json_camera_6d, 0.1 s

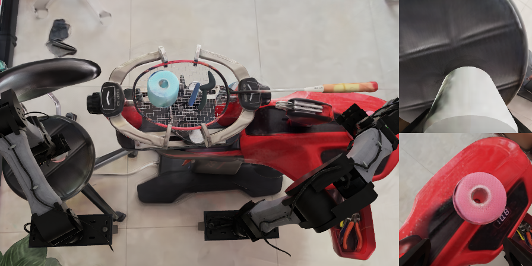R 454 -14 1004, 25 -10 96, 66 75 -9, 91. L -534 66 1289, -18 12 98, 85 -48 22, 77. Camera 1932, 11 -26 -96
{"right": {"position": [0.454, -0.014, 1.004], "rotation": [0.712, -0.653, -0.258, 0.656, 0.750, -0.090], "gripper": 0.091}, "left": {"position": [-0.534, 0.066, 1.289], "rotation": [-0.491, -0.871, 0.016, 0.853, -0.476, 0.216], "gripper": 0.077}}

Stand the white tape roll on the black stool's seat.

{"right": {"position": [0.474, -0.012, 1.001], "rotation": [0.695, -0.654, -0.298, 0.642, 0.751, -0.151], "gripper": 0.092}, "left": {"position": [-0.524, 0.098, 1.309], "rotation": [-0.506, -0.857, 0.097, 0.851, -0.478, 0.218], "gripper": 0.063}}
